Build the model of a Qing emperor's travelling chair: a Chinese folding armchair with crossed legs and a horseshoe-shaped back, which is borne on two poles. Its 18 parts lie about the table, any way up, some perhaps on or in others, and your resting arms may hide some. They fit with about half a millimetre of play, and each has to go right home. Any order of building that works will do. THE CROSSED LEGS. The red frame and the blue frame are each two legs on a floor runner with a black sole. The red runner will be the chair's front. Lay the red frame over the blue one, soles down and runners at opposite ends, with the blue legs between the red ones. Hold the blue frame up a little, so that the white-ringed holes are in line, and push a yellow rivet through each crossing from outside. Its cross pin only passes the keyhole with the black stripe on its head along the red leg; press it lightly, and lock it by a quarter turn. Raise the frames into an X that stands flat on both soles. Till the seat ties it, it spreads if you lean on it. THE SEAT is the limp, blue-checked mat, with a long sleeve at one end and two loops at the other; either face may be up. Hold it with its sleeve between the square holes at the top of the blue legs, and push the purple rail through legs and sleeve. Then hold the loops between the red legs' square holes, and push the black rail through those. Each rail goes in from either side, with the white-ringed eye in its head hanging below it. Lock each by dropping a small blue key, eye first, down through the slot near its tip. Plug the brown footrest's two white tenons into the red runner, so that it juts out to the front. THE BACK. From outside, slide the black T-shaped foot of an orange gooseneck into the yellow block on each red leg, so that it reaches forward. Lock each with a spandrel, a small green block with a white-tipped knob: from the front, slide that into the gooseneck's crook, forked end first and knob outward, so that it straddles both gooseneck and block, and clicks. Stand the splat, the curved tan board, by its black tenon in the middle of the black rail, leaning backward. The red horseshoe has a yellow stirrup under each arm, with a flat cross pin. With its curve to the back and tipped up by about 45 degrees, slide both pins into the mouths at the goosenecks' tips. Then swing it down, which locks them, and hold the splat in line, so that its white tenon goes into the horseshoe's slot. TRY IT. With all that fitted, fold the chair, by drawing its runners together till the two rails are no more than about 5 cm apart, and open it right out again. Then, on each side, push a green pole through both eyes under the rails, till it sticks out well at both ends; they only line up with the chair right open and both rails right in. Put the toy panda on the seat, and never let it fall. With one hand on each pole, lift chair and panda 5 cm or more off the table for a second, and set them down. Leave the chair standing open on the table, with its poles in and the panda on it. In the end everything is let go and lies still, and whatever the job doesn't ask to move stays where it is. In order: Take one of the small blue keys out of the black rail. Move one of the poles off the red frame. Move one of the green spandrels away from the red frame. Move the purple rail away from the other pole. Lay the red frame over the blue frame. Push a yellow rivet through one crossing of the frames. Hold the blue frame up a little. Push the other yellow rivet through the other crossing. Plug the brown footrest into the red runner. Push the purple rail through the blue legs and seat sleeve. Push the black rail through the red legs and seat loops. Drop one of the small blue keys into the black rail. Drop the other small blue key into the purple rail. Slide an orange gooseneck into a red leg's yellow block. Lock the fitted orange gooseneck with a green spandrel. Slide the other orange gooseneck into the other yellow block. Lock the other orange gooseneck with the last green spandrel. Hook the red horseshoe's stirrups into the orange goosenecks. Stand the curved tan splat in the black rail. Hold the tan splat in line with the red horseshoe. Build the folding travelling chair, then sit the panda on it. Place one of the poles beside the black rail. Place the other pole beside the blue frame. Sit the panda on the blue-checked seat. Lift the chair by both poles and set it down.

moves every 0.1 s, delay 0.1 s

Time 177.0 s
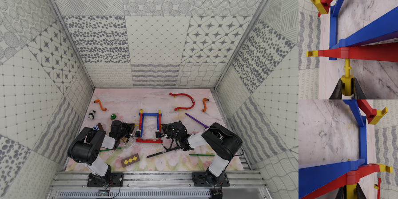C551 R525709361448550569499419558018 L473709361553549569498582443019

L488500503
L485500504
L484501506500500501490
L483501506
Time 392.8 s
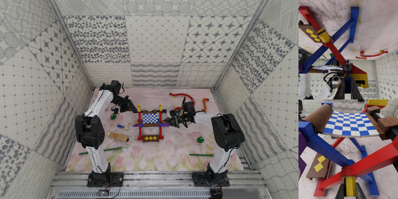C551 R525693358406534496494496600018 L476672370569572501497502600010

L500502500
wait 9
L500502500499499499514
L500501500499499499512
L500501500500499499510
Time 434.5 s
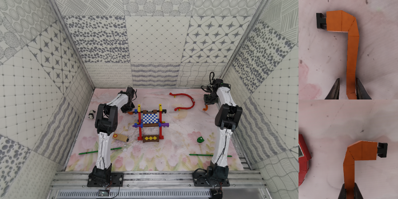C551 R617704407497597525599506489012 L455715397485597518585503552027

R471475508521508514490 L505477503503500499500
R462483495518508519490 L507466501504500499500
R458479494518508521490 L509456501505500498500
R461474500519506521490 L513447500507503498505
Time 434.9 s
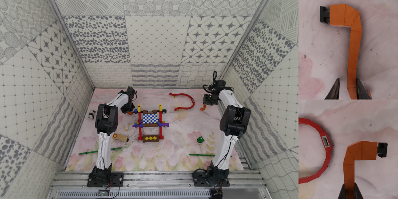C551 R609696402489591540596519482012 L455713395484598515586506551027

R464475503518505520490 L516442498507505498505
R468479502515504519490 L519443494507507498500
R468483499513503519490 L520445492506508498500
R467483497511502519490 L520447491505509498500
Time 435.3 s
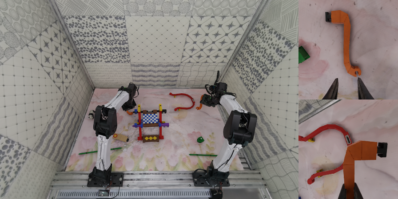C551 R600688399478581554590538480012 L460700392486597519589504546032

R467481496511501519490 L519448491505509498500
R466479495511500519490 L519448490505510498500
R466479494510499519490 L520448488505511498500
R466480493509498519490 L520448487505511498500
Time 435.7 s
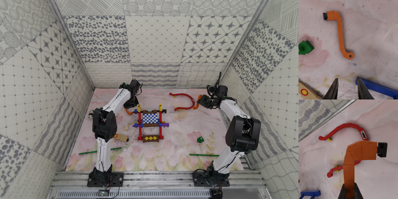C551 R591683395467572562582554481012 L466687388487597522593504537032

R465481493509496520490 L523451485506513498500
R465482491508496520490 L526455482506514498500
R465483490507495520490 L529457480506515497500
R464483489507494520490 L531459480506516497500
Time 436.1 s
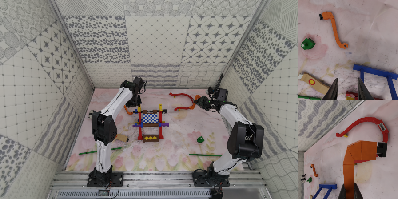C551 R582677390455561566572568486012 L473676382490596525597504524032

R464483489507494520490 L531461480507516496500
R465484489506494520490 L533463480507516496500
R462483487506492521490 L527472486505512495500
R459482485507491523490 L523481492503509494500
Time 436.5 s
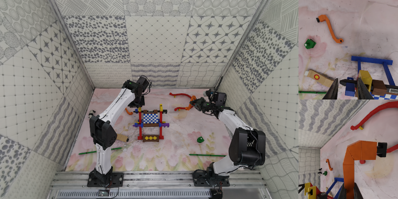C551 R573673385443549566559580491012 L479666376491595530599506510032

R466485488506492519490 L514488498502504494500
R465484487505491519490 L507490502503501494500
R463482486506490520490 L506489504503501494500
R469486487505491517490 L506489505504500494500
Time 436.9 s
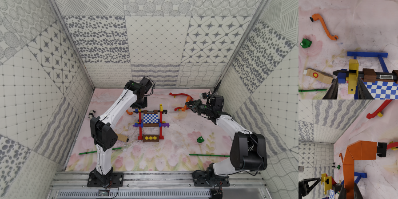C551 R563670380431535563543590496012 L483665373493595530600506504032

R467486485503489518490 L506489505504500494500
R465483484503487518490 L504491505504500495500
R470486485503488515490 L502493504503500497500
R467487482502486515490 L501496504
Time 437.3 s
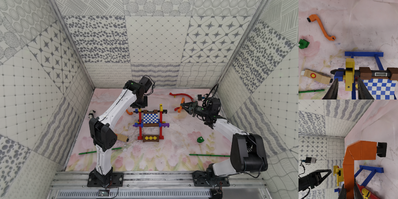C551 R553667376421523557528596500012 L484663373497595531600502504032

R466486481501485516490 L500499503
R471491483501486513490 L499501502
R469493482499484513490 L499502501
R469496482497484512490 L499502500
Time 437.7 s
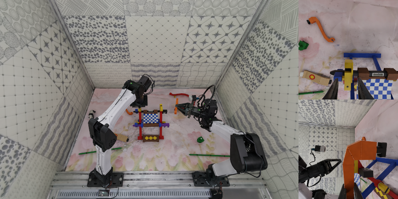C551 R543662370412511546514599503012 L484662373499594533600500504032

R472499483497485510490 L500502500
R474500483497486509490 L500502500
R478500486497488507490 L500502500
R478502487497489506490 L500502500
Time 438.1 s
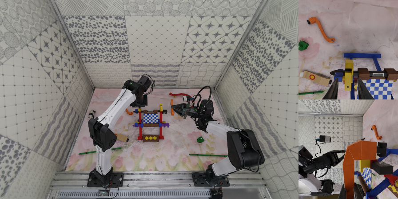C551 R535659366406503534504600501012 L484662374499594533600500504032

R481504488498490505490 L500502500
R484505493499493504490
R487506496499496502490
R488507498500497501490
